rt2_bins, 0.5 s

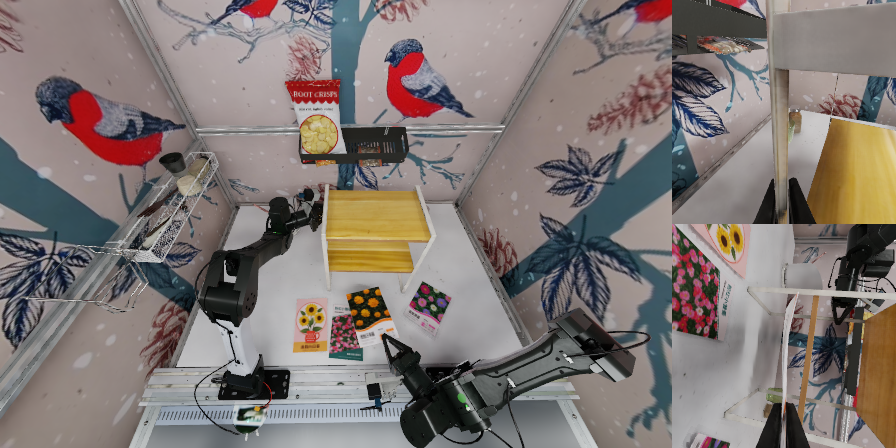R 85 -70 147, 84 49 -22, 18 13 97, 3. L 486 79 244, 40 -92 0, -92 -40 0, 8. Camera -52 63 796, 65 0 -76, -1 -100 0

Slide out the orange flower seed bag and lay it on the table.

0 132 102 90 115 144 81 255 127 129 128 129 131 128 166
